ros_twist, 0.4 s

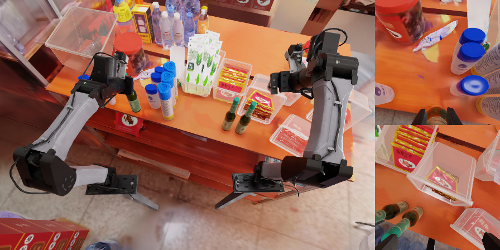R 274 -350 306, 49 1 -87, 3 -100 0, 92. L 362 226 228, 70 -14 -70, -19 -98 1, 24. Camera -158 -9 859, 45 -1 -89, -1 -100 0

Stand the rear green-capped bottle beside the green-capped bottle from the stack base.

right_twist: {linear: {x: 0.000, y: 0.000, z: 0.000}, angular: {x: 0.00, y: 0.00, z: 0.00}}
right_gripper: {position: 0.092}
left_twist: {linear: {x: -0.096, y: -0.060, z: -0.001}, angular: {x: 0.00, y: -0.01, z: -0.21}}
left_gripper: {position: 0.018}
